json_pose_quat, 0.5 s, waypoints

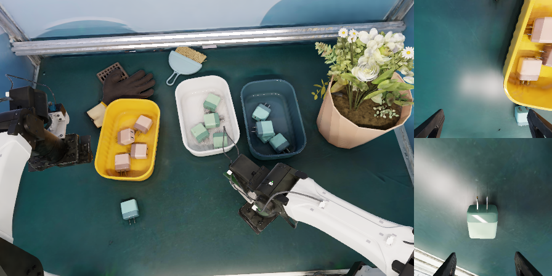R 183 -106 74, -3 -1 -100, 63 -77 -2, 63. L 328 358 139, 10 2 -99, 10 -99 -1, 92. Camera 73 20 847, 38 0 -92, -5 -100 -2
{"right": {"position": [0.183, -0.106, 0.074], "rotation": [0.003, -0.942, -0.336, 0.017], "gripper": 0.063}, "left": {"position": [0.328, 0.358, 0.139], "rotation": [0.006, -0.997, -0.050, -0.052], "gripper": 0.092}}

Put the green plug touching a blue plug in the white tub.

{"right": {"position": [0.187, -0.100, 0.061], "rotation": [0.000, -0.942, -0.337, 0.009], "gripper": 0.064}, "left": {"position": [0.324, 0.382, 0.139], "rotation": [0.007, -0.997, -0.041, -0.060], "gripper": 0.093}}
